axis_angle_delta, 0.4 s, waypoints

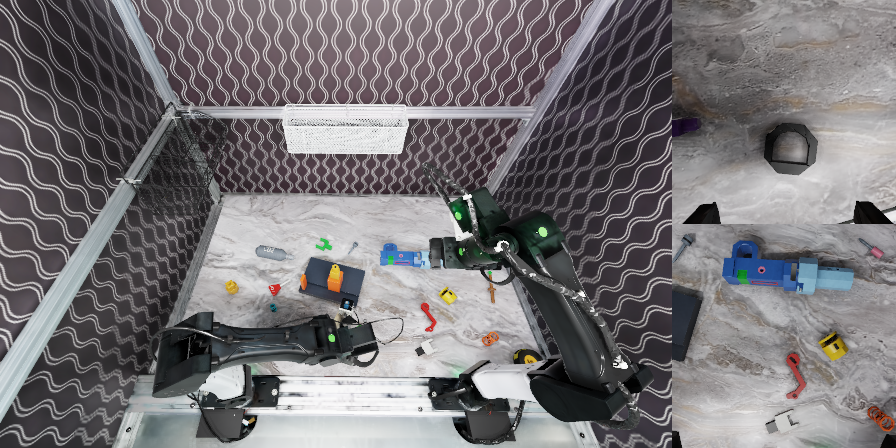R 237 -220 329, 42 -1 -91, 0 -100 1, 93. L 110 41 85, 32 -10 -94, -26 -96 1, 67. Camera -104 45 890, 62 1 -79, 1 -100 0

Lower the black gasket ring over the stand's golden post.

right position: 0.0 0.0 0.0; rotation: -0.45 0.84 -0.31 0.1
left position: -0.5 0.0 -1.9; rotation: 0.88 -0.41 -0.24 1.2; gripper: 6.7
